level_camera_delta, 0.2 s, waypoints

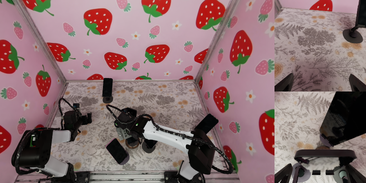R -53 764 348, -20 88 44, 92 1 40, 96. L -375 847 496, 0 53 85, 100 -6 4, 96. Camera 917, -1 77 64, 100 1 0

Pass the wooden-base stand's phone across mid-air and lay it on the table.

R502499511504501500489
